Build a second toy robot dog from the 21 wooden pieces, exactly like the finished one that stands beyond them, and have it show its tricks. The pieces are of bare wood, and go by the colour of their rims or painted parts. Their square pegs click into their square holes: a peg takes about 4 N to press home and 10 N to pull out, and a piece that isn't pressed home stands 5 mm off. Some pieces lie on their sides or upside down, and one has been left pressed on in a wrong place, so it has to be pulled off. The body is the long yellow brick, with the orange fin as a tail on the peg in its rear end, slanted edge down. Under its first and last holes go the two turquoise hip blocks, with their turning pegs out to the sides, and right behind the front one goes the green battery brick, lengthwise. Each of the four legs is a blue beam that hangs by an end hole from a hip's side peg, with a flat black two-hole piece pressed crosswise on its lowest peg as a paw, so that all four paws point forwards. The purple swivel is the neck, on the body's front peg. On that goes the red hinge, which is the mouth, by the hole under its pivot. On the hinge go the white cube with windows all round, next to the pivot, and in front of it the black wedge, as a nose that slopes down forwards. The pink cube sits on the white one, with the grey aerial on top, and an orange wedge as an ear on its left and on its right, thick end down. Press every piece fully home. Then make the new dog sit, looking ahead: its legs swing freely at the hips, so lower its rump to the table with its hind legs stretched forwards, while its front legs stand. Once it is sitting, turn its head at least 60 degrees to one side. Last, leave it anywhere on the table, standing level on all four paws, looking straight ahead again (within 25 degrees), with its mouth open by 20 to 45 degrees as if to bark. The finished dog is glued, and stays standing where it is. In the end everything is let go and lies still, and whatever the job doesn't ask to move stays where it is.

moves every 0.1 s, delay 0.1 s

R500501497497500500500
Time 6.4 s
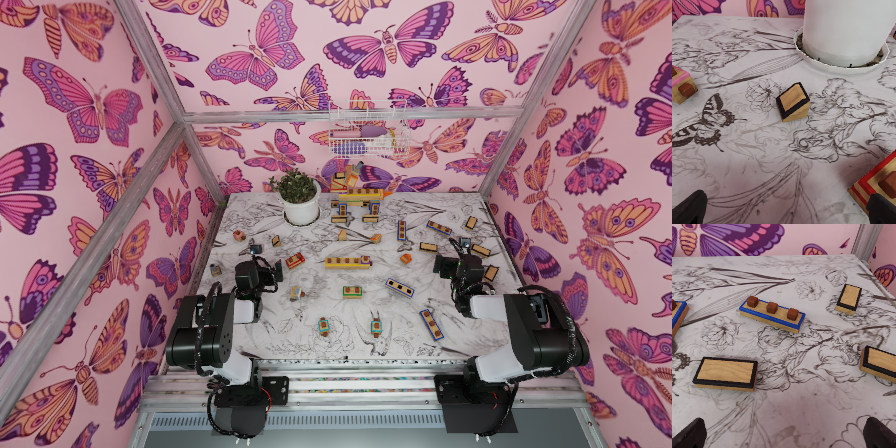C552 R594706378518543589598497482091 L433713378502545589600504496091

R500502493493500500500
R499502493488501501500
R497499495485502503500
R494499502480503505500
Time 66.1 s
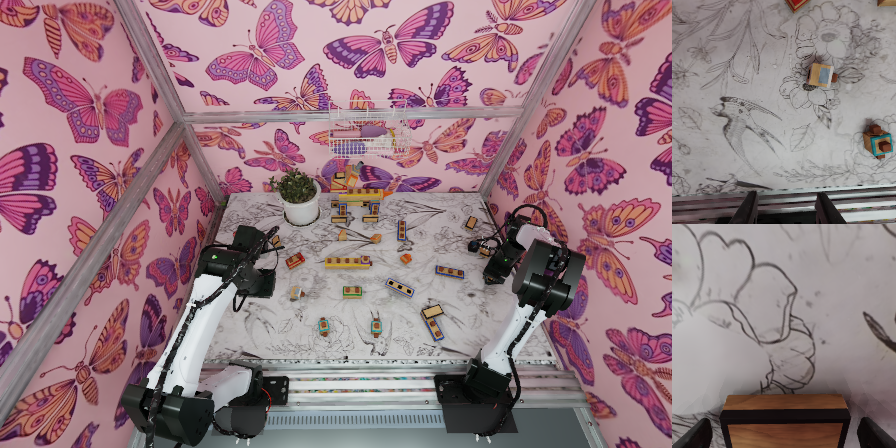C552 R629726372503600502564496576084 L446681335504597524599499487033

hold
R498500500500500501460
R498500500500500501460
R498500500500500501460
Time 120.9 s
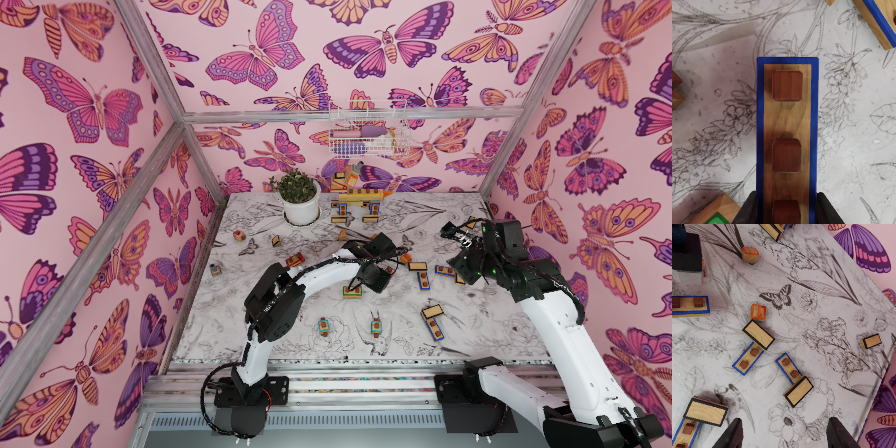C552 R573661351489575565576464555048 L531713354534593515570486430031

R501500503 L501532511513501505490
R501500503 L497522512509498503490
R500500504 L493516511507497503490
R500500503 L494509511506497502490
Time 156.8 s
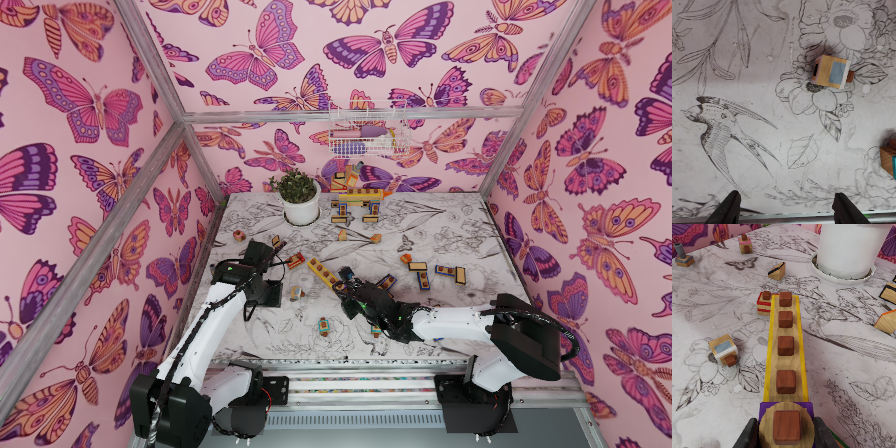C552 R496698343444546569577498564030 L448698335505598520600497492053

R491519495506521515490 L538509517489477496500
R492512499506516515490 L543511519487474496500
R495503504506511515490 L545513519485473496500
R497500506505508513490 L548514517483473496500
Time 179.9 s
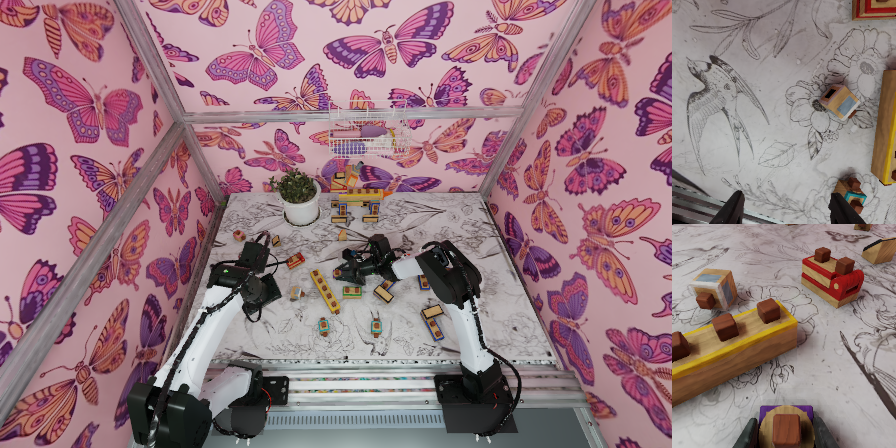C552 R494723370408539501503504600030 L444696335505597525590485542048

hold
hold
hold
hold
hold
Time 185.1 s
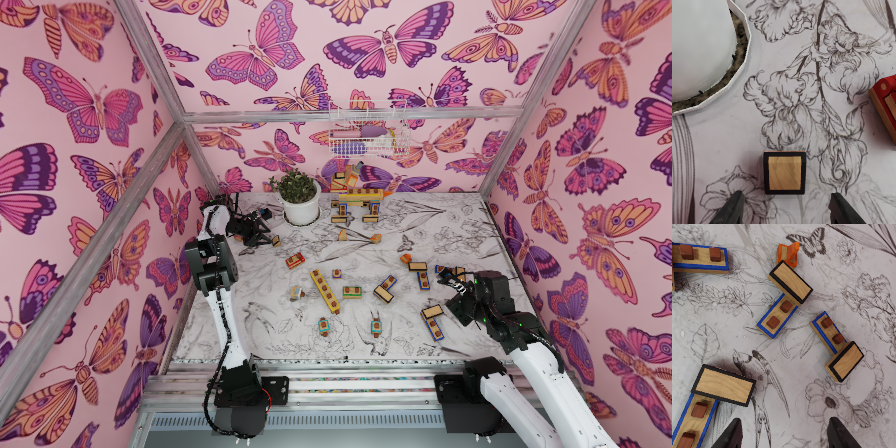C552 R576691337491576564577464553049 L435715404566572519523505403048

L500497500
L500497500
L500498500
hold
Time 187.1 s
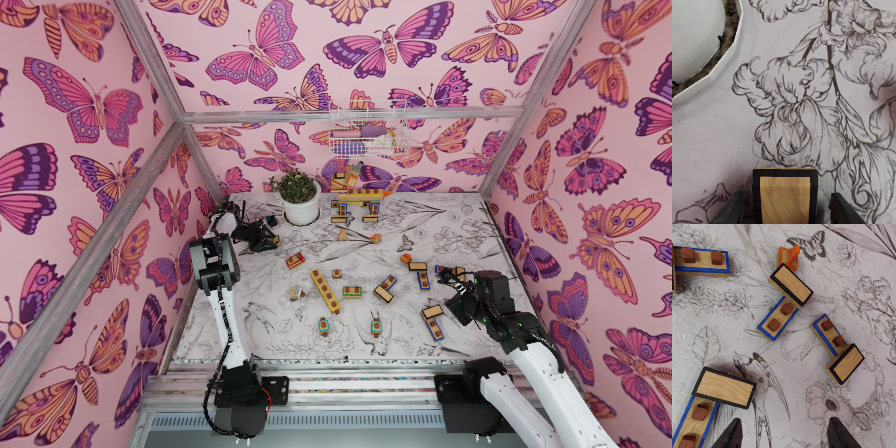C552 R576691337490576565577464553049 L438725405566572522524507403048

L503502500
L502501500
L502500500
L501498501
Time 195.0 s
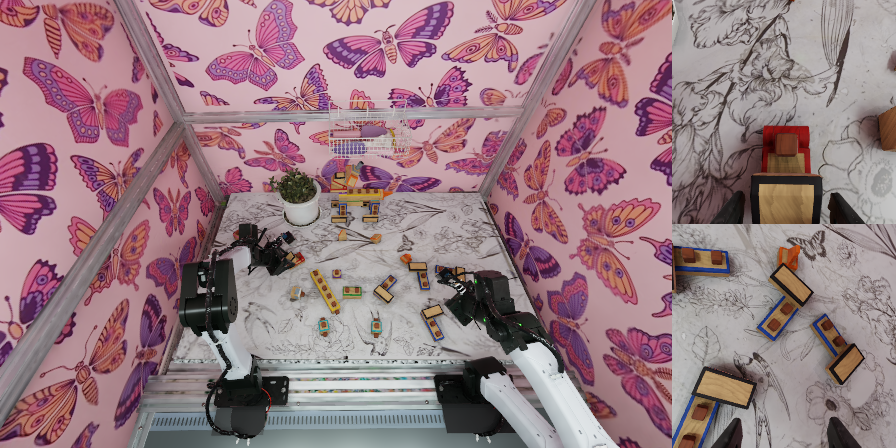C552 R576691337490576565577464553049 L455719381558572538551505414048

hold
hold
hold
hold
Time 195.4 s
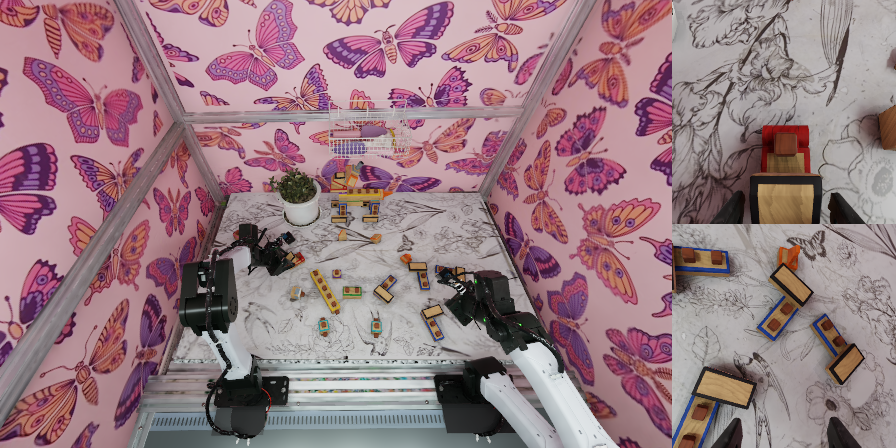C552 R576691337490576565577464553049 L455719381558572538550505414048

hold
hold
hold
hold
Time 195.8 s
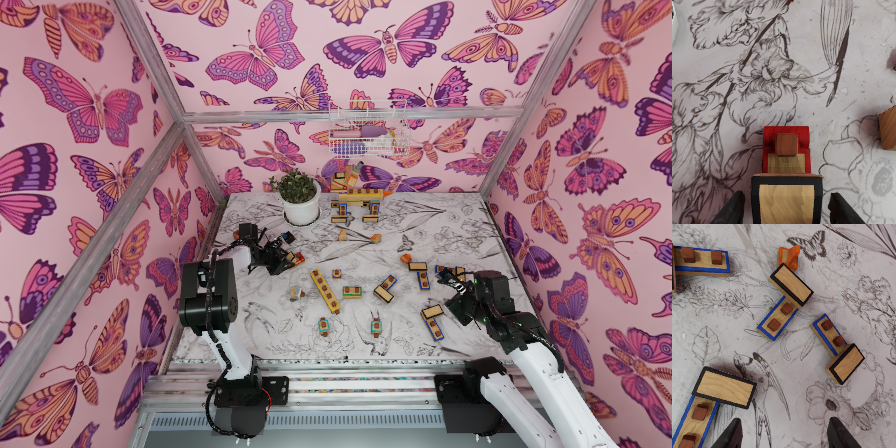C552 R576691337490576565577464553049 L455719381558573538550505414048

L499495493498500500500
L497490487496501500500
L491479484495500502505
L485467484495499504505
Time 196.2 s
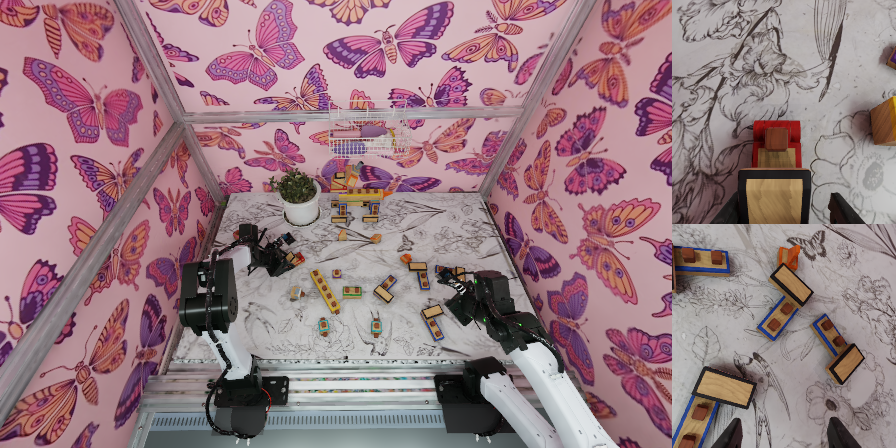C552 R576691337490576565577464553049 L456719379558574534549501413049

L484467492496498511500
L487476498494498517500
L494494500495499515500
L500507499496500512500
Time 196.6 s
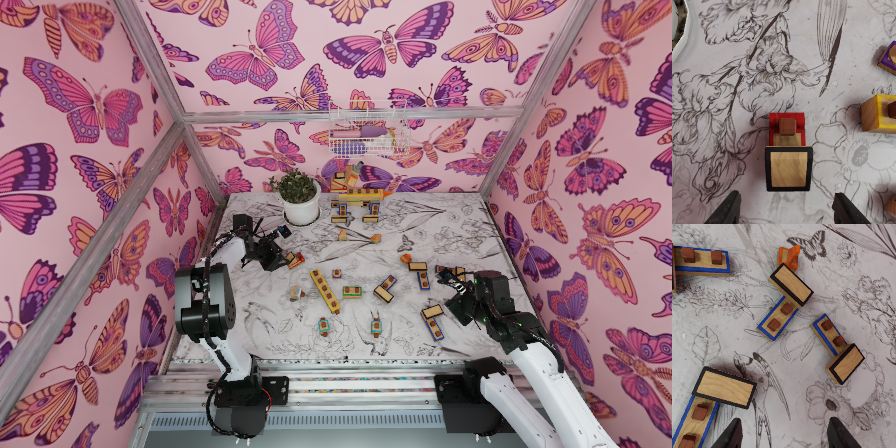C552 R576691337490576565577464553049 L452710380551579533550504414052

L500515495496500507500
L498516496496499504500
L497512496497499502500
L497509497498499502500
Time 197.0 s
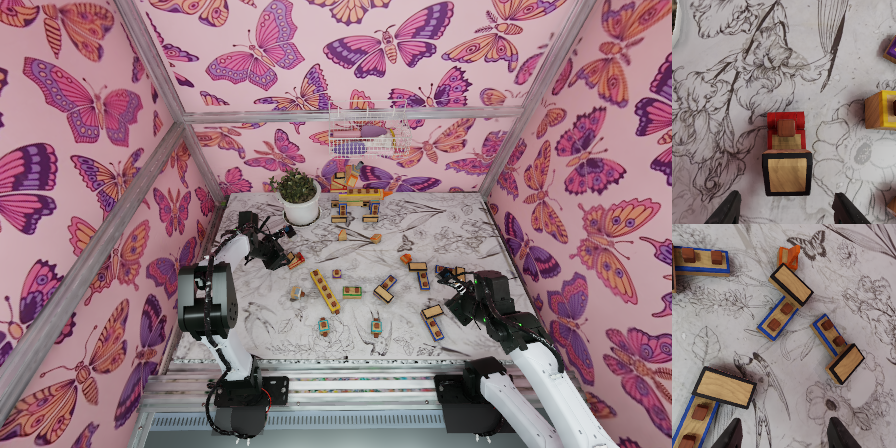C552 R576691337490576565577464553049 L453712380547583530549504413052

L498506497
L498506497
L497506497
L497506497
L498506497
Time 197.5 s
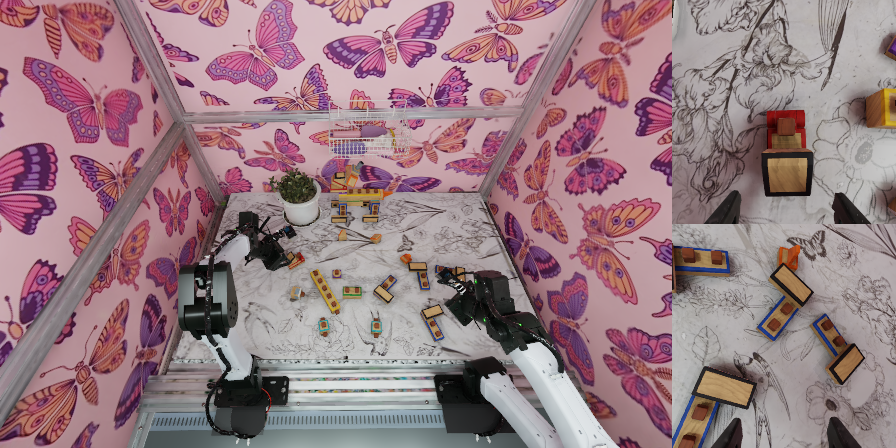C552 R576691337490576565577464553049 L453712380547583530549504413052

L499505497
L499503499
hold
hold
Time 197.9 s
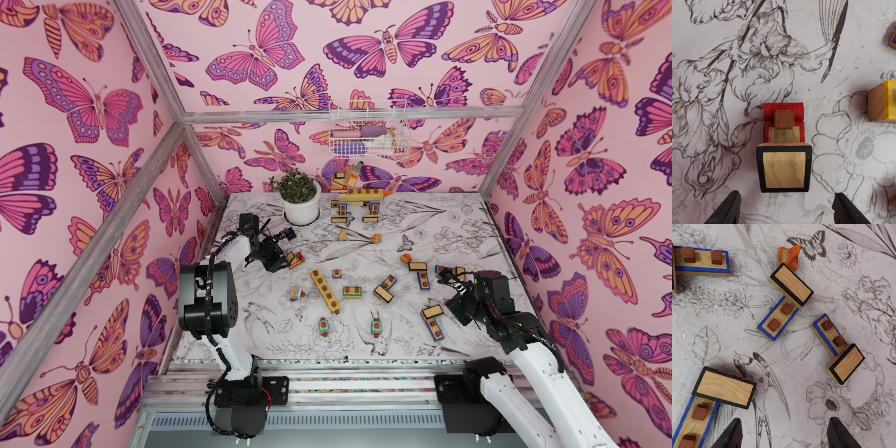C552 R576691337490576565577464553049 L452714379545584529549504413052

hold
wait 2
L502505504502499500500
L504510509503497500500
L507519510502497500500
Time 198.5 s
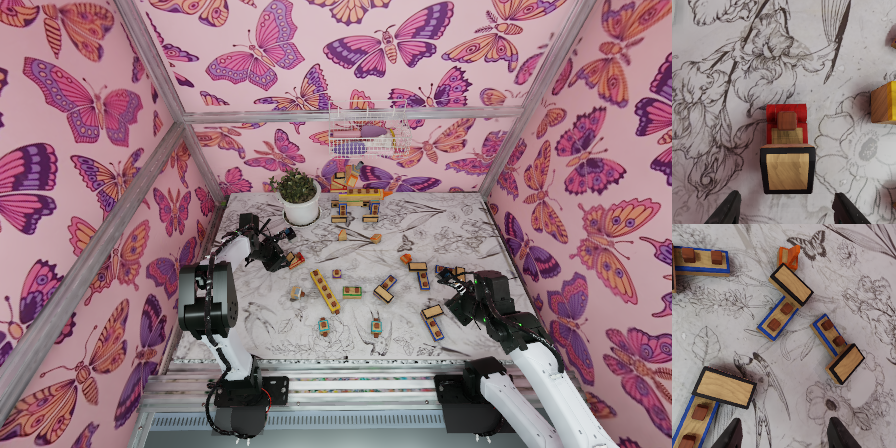C552 R576691337490576565577464553049 L452714379545584530549505413052

L509525510
L508525507
L506522505500499499500
L504513504
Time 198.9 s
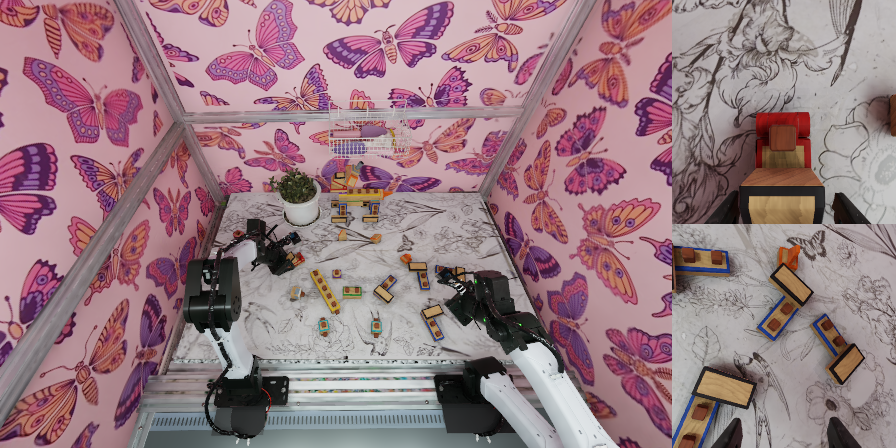C552 R576691337490576565577464553049 L455722380545584530550505414052

L503508504500499500500
L503503502
L502502501
hold
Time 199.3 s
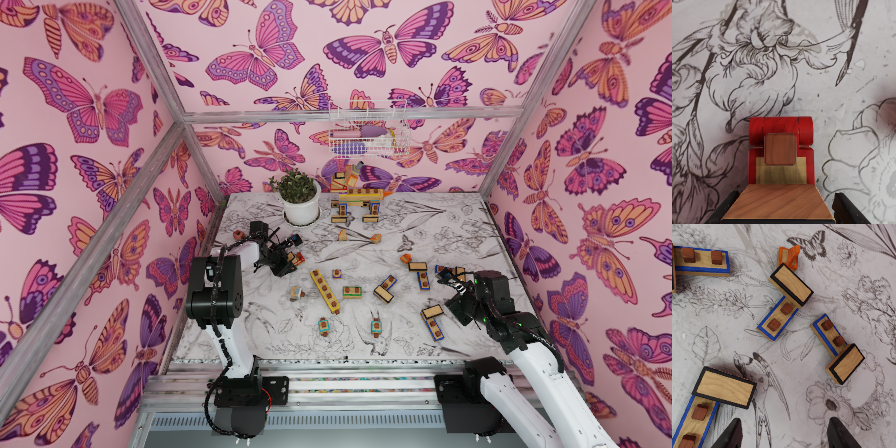C552 R576691337490576565577464553049 L456725381545584530550505414052

hold
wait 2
L500501500499499499460
L500501500500500499460
L500500500500500500466
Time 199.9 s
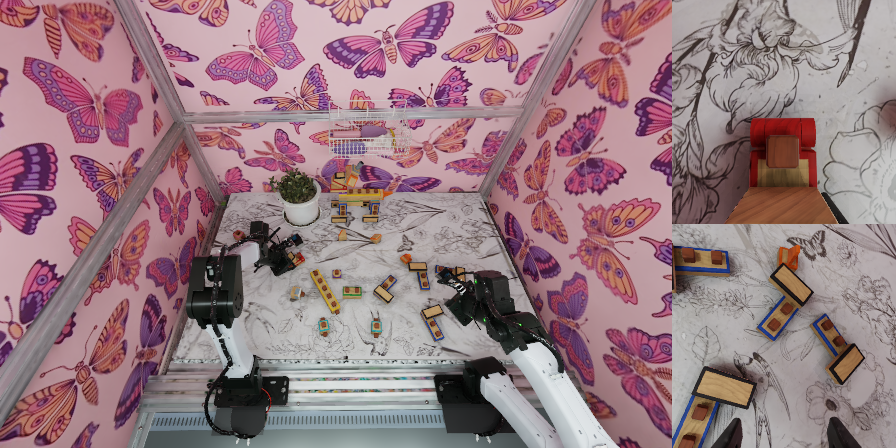C552 R576691337490576565577464553049 L456726381545584531551504414034

L500500500500500500470
L500500500500500500470
L500500500500500500470
L500494496498500500490
L501487491496500500490
L500472488496502500490
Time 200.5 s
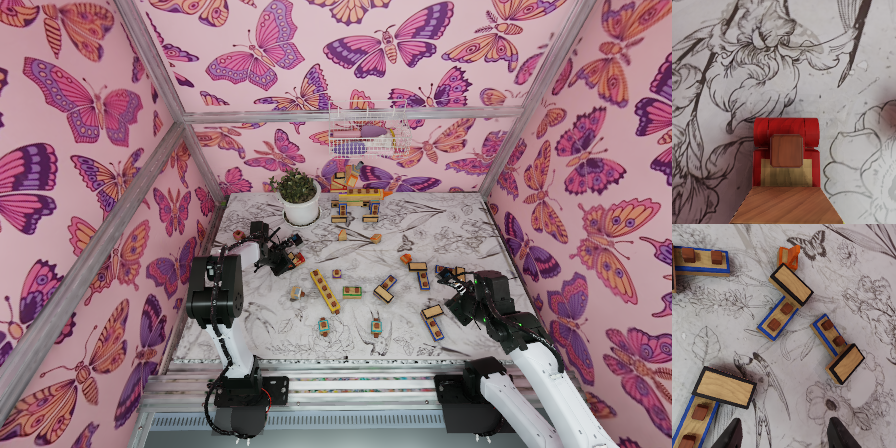C552 R576691337490576565577464553049 L456726381545584530551504414031

L500457486498503500490
L499454479503505500490
L498456475509507500490
L498483477509507500490
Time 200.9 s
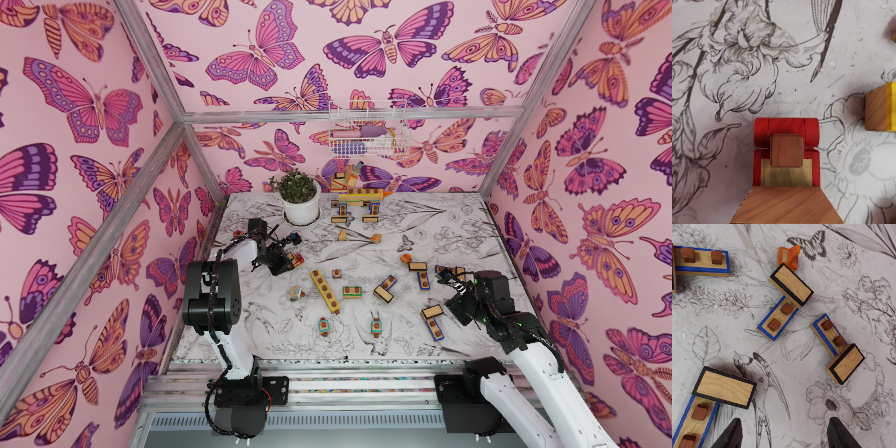C552 R576691337490576565577464553049 L456719376545585527550501413031

L498510480506506500490
L499523489503504499490
L500522497503503499490
L500513503503502499490
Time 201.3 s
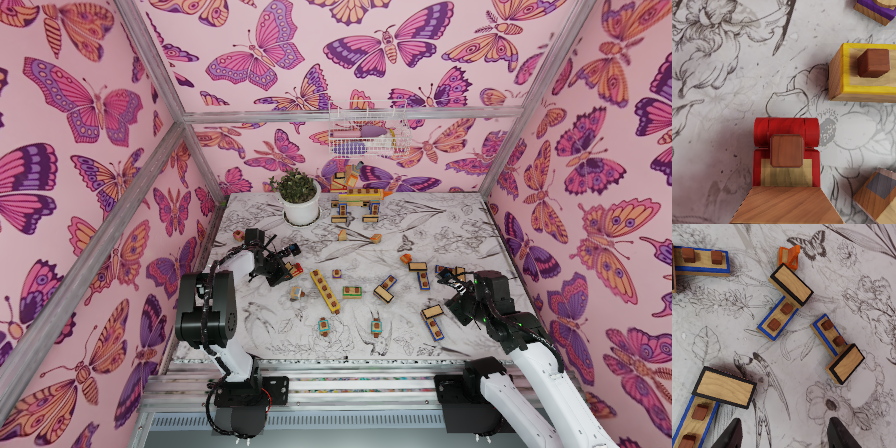C552 R576691337490576565577464553049 L456722368545585526546503411031

L500507503503502498490
L500500503503502498490
L500499502502502499490
hold
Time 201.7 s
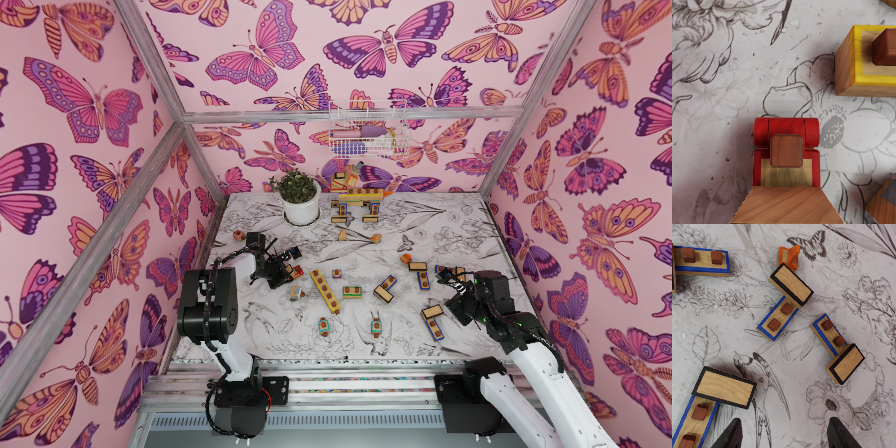C552 R576691337490576565577464553049 L456725368545585527546503411031

hold
hold
hold
hold
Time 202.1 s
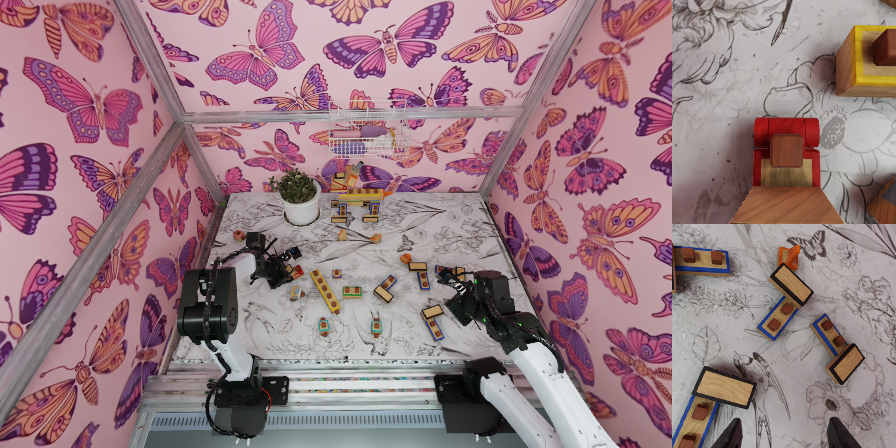C552 R576691337490576565577464553049 L456725368545585527546504411031

hold
hold
L501498500
L501498500
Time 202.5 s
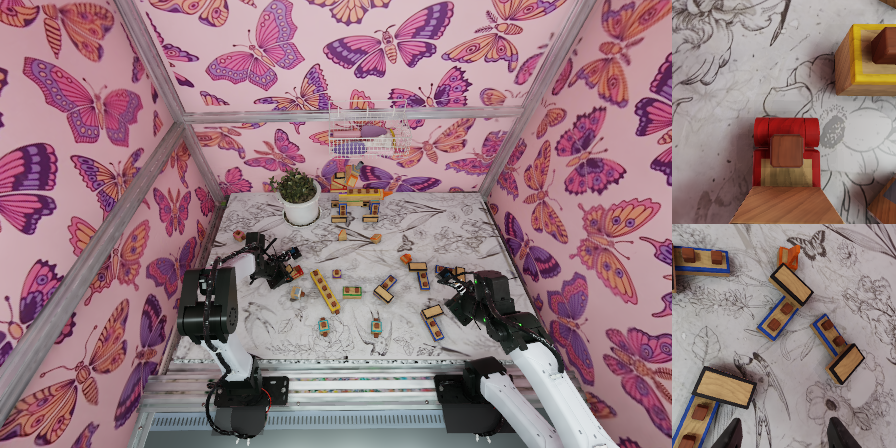C552 R576691337490576565577464553049 L456726368546585527545504411031

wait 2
L501498500500500499519
L501498501501500499519
L500498501501500499517
hold
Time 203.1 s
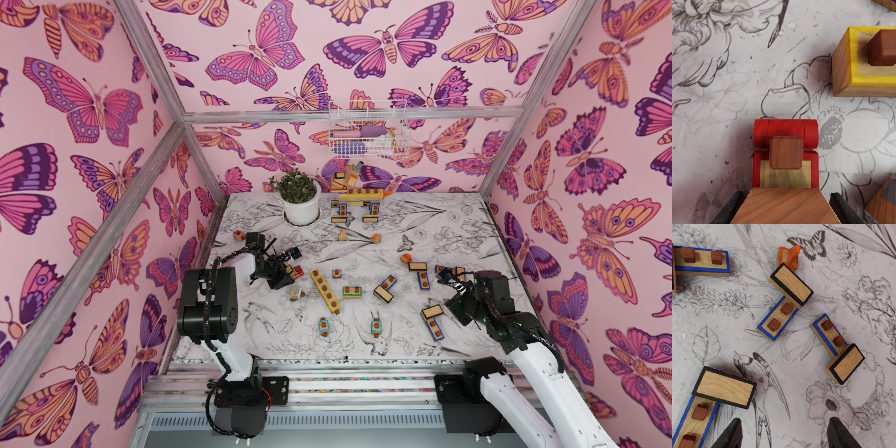C552 R576691337490576565577464553049 L456725368547584526545503411048

hold
hold
L497493493498500501500
L495486486495499501500
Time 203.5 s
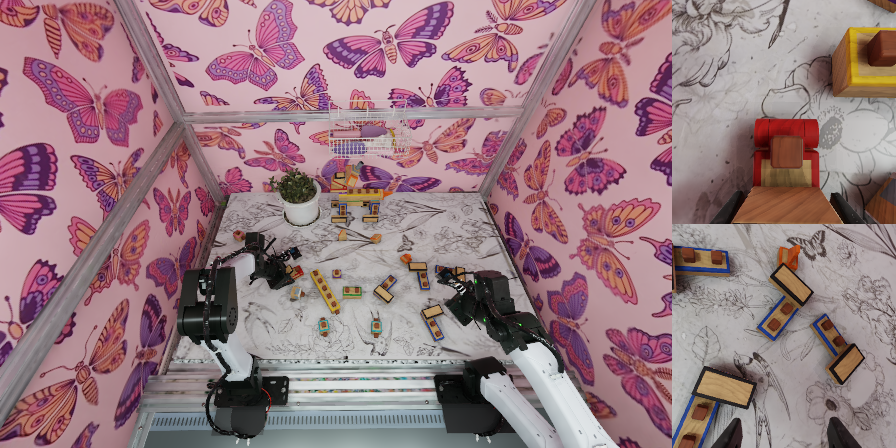C552 R576691337490576565577464553049 L456725368547584526545503411048

L489471482491493503516
L484457483490487505516
L488457483486474511509
L494466478481462517500
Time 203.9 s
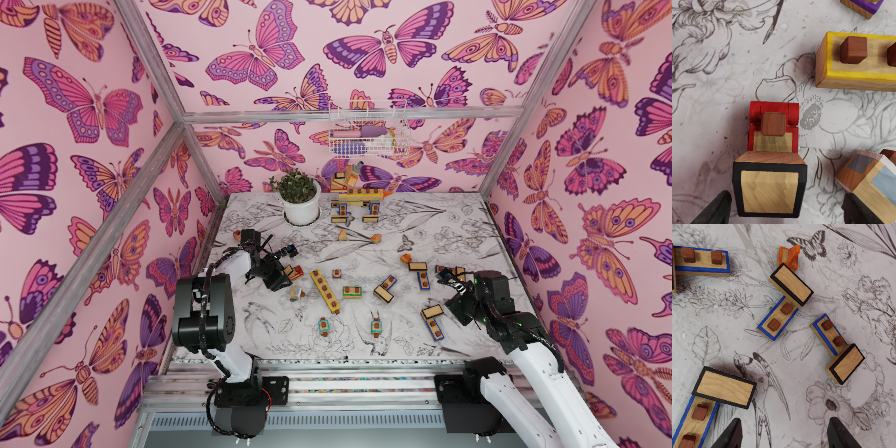C552 R576691337490576565577464553049 L453717365544586524550499413064

L503480470476457519500
L508488467474455520500
L505492469476455520500
L504493472478455521500
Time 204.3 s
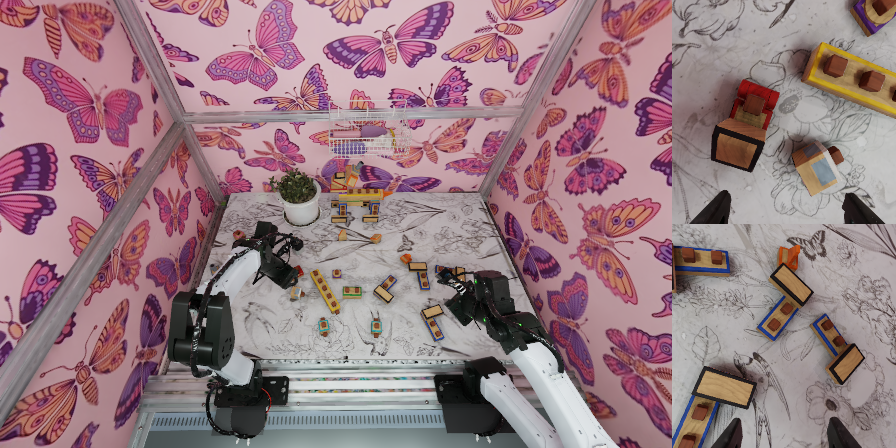C552 R576691337490576565577464553049 L458710359524595517575492434064

L504499478481461519500
L505505482483467517500
L501512488488476514500
L500514493492484511500
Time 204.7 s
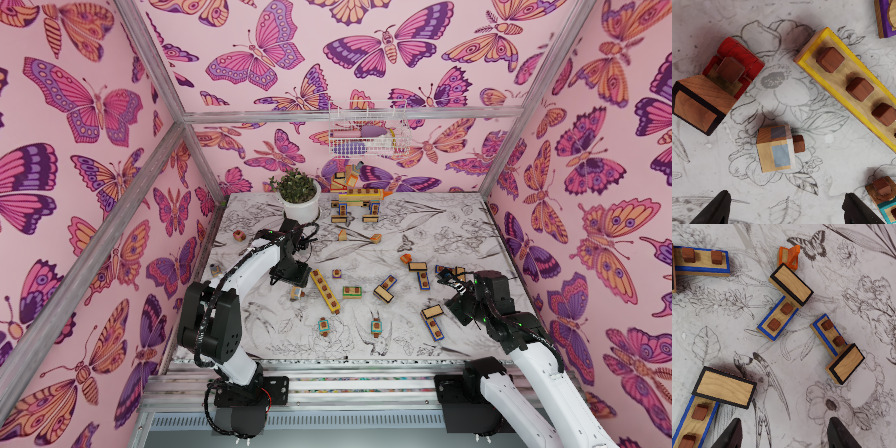C552 R576691337490576565577464553049 L463709354509600504592493462064

L496512496496490508500
L494510498498495507500
L494506499500497506500
L494505499500498506500
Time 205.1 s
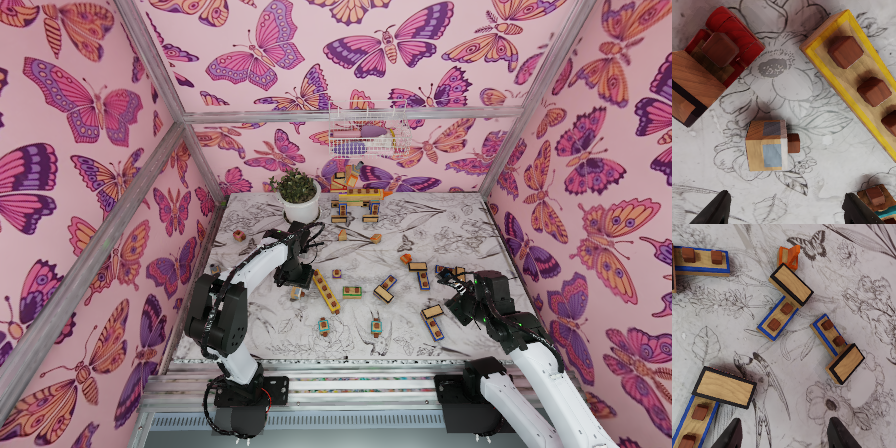C552 R576691337490576565577464553049 L464713352505600499595495470064

L494505498500498506500
L494506498499498506500
L494506498499499506500
L493506497499499506500
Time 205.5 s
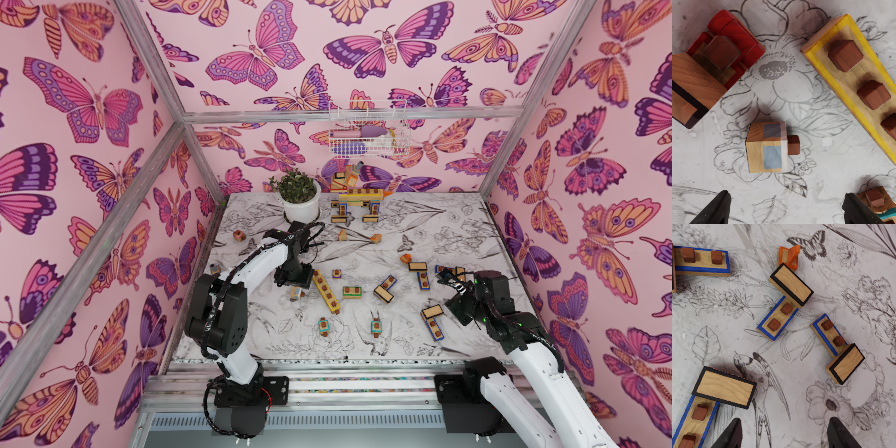C552 R576691337490576565577464553049 L464713353505600500595495471064

L494504497499499505500
L495503498500499504500
L497501499
L498501499
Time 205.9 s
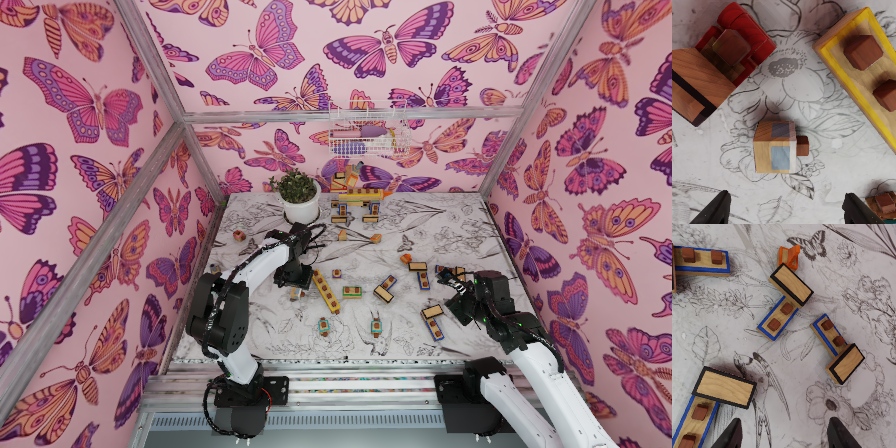C552 R576691337490576565577464553049 L463714352501600500596499471064

hold
hold
hold
L502508503501500499500
L504515507502500498500
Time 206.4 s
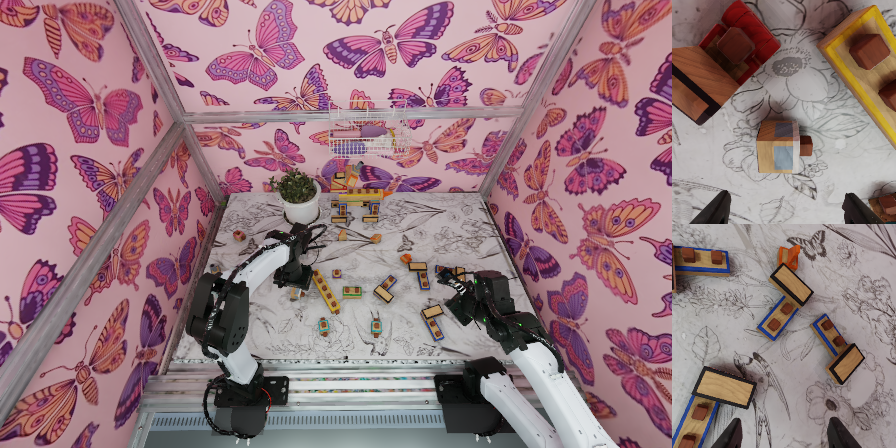C552 R576691337490576565577464553049 L462714352500600500596500471064

L504524508502500498500
L504528509503500498500
L504526507502500498500
L503522506
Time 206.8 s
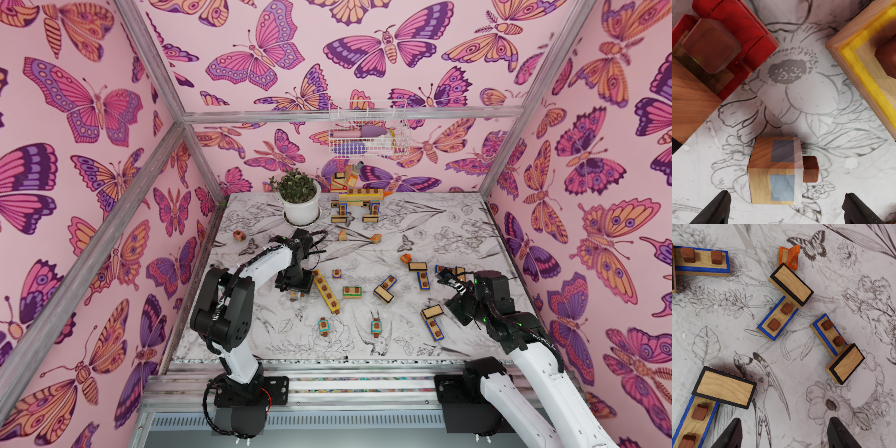C552 R576691337490576565577464553049 L462721352499600498596500471064

L503514505502500498500
L502509503
L503503504
L502501504
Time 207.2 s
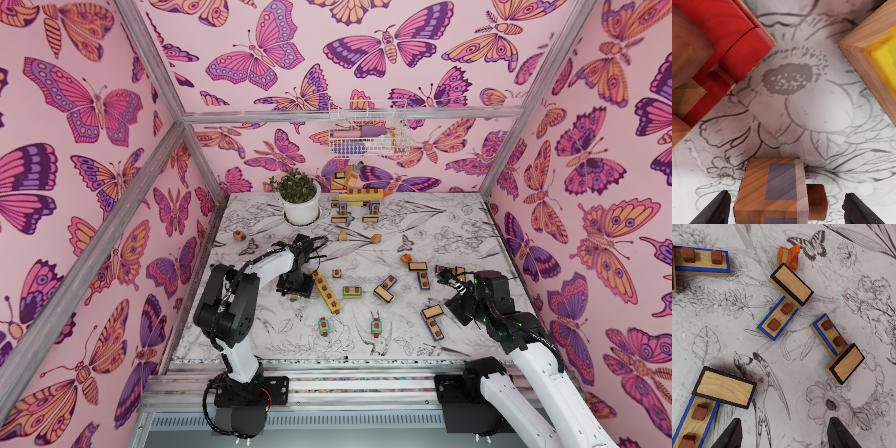C552 R576691337490576565577464553049 L462727352499600498596500471064

L502499504
L502499503
L502499502
L502499502
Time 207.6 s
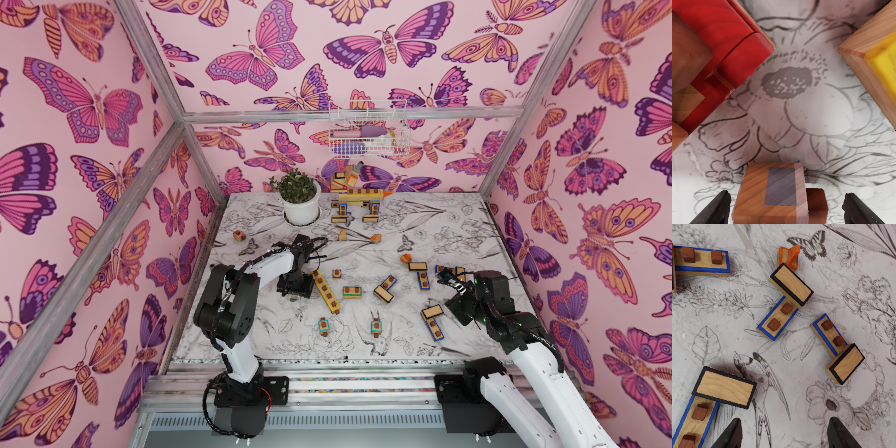C552 R576691337490576565577464553049 L462727352499600499596500471064

L502499502
L502499501
hold
hold
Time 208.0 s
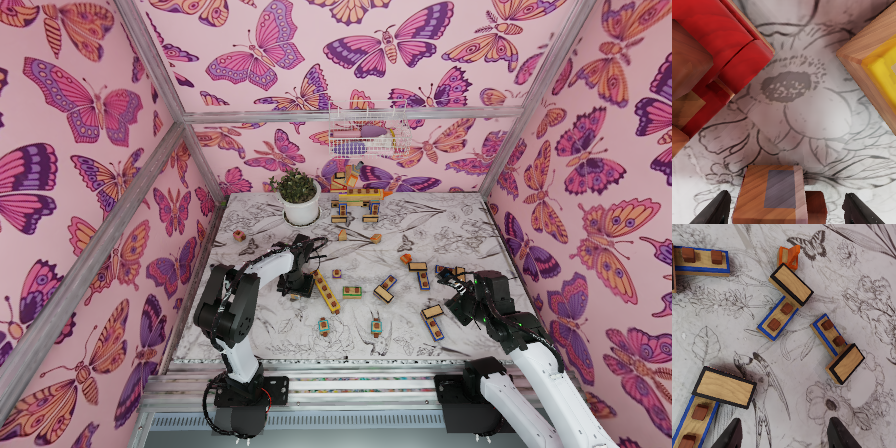C552 R576691337490576565577464553049 L463727352500600500596500471064

hold
hold
L500499500499500500460
L500499500499500500460
L500499500499500500460
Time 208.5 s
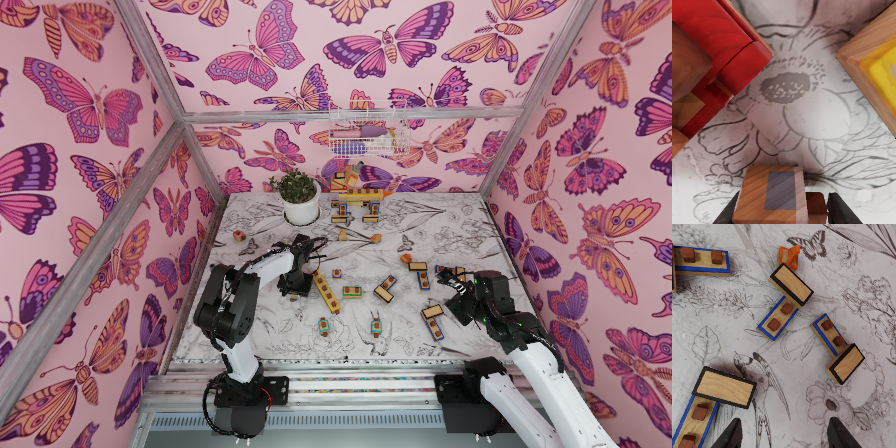C552 R576691337490576565577464553049 L463728352500600500596500471044

L500499500499500500460
L500499500500500500460
L500499501500500500460
R497499501497504503500 L501491498499500500490
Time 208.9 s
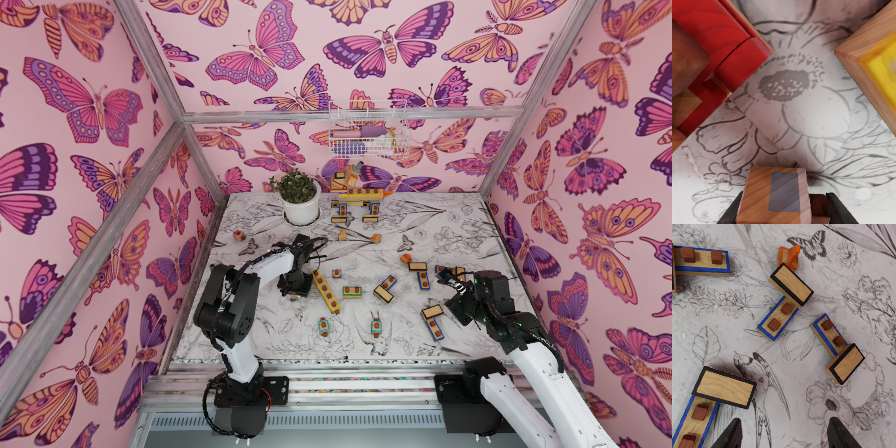C552 R576691337490576565577464553049 L463728352500600499596500471042

R495498502494509506500 L501483495497500500490
R488496505490513510500 L512469503501498492490
R482490508488516513500 L521458512506495484490
R475485512484520516500 L535446523514492473490
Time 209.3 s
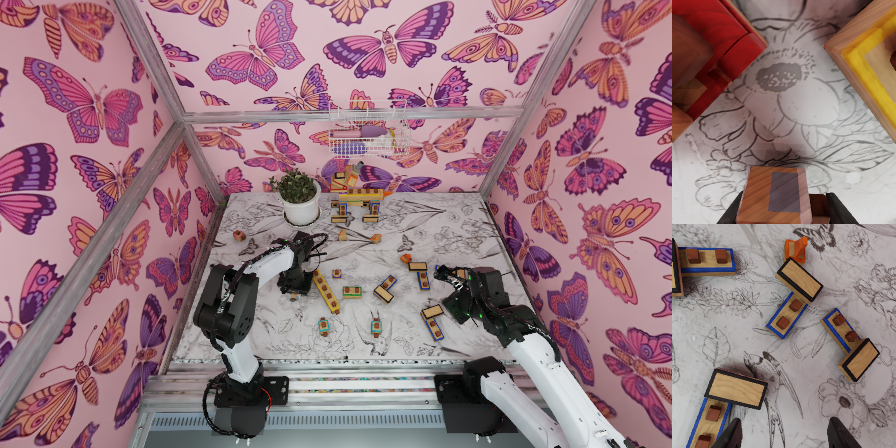C552 R575692337490580560580471552049 L463725352501600497596498471042

R471484513481523519500 L545437532519489465490
R467483514478525520500 L548434538521487460490
R464484512476526521500 L550432543522486458490
R459482511473526523500 L549430544523486458490
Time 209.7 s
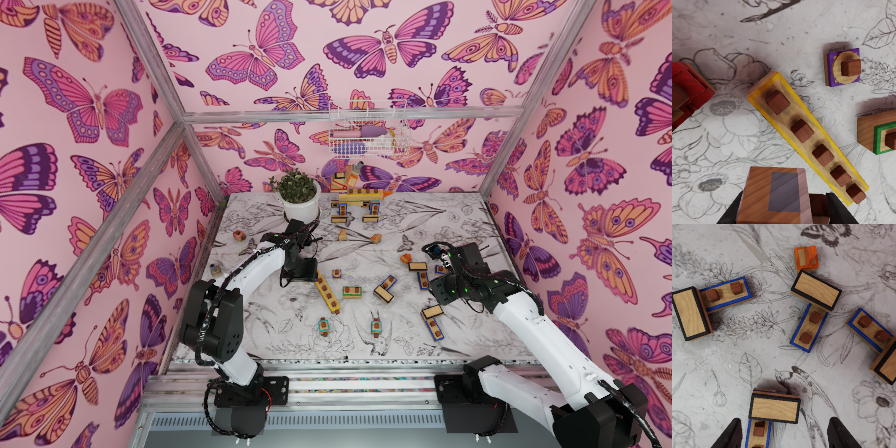C552 R565689345487589543592495538049 L475708359531594513594472478042

R456480510472527524500 L549426545525487457490
R452479511469528525500 L546427541524488459490
R450479510467529526500 L543430536523489460490
R448478512465530527500 L536440529519491466490
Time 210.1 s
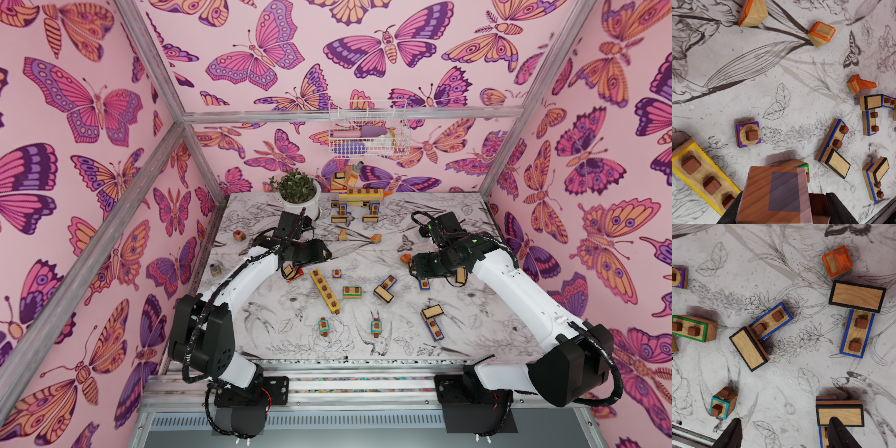C552 R553683353475594525597522512049 L487690370559572536581443483042

R446476512464530527500 L532448522517493471490
R445475514463530528500 L524456517515495478490
R444474515462530528500 L519462513513497483490
R444474517461530528500 L512469509511498488490
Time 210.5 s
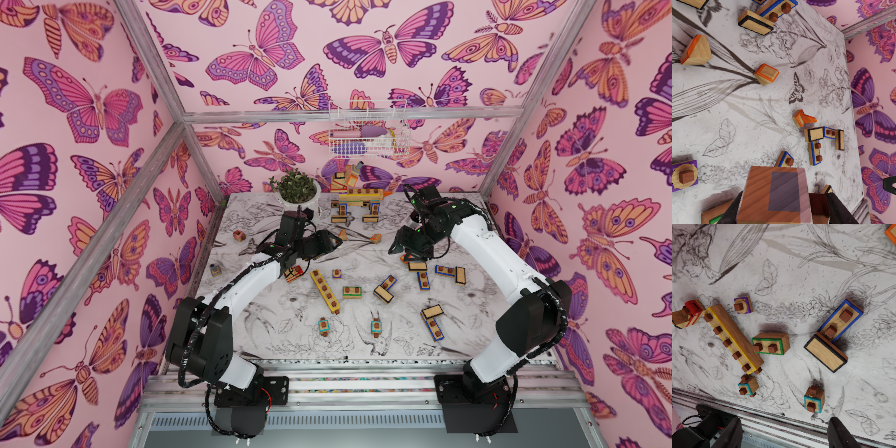C552 R541679362458590509588543479049 L495683375569556547568429483042

R443472519461530528500 L509475505510499491490
R444472521462529528500 L506481503508500493490
R444472522463528528500 L505482502508500495490
R449475521469523525500 L504481502508500495490
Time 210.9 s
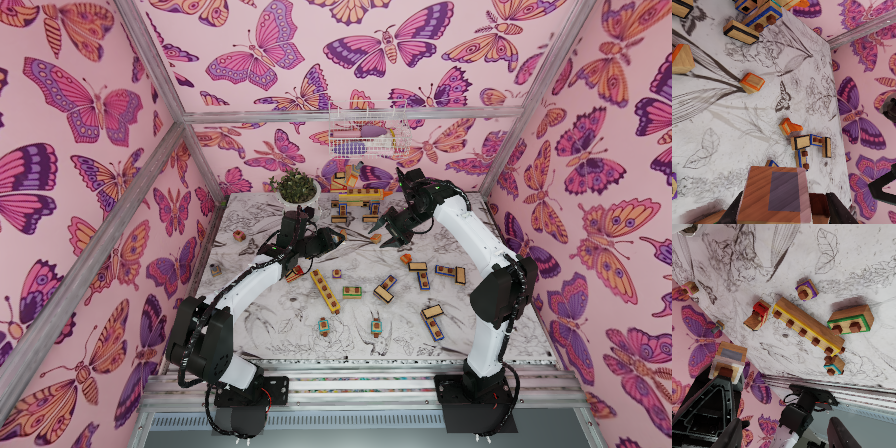C552 R524673372434575497559549436049 L497680376571549550564425483042

R454478521475520522500 L504482502508501495490
R462488514483513516500 L503482502507500496490
R467496509490507511500 L503482502507501496490
R475503502494502506500 L502483502507500496490
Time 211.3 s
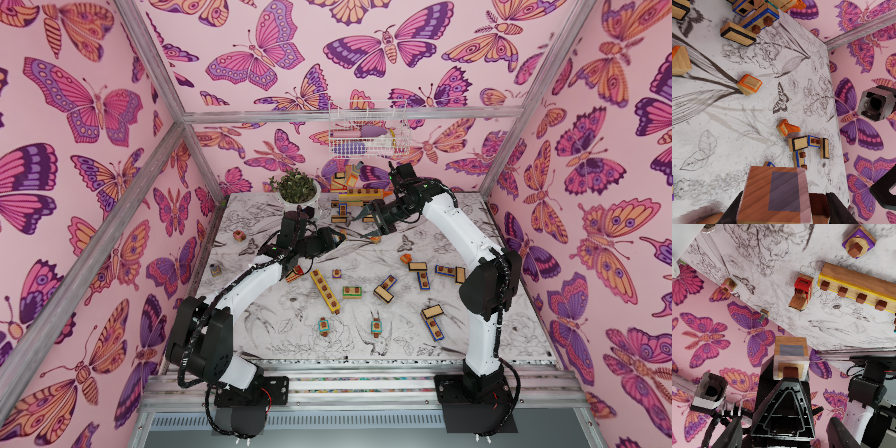C552 R513670377421561497536542417049 L497679377572548550563425482042

R482509498495499503500 L502487502506501497490
R488511497495499501500 L502492501504500498490
R493510497496499501500 L501497501
R494509497496499501500
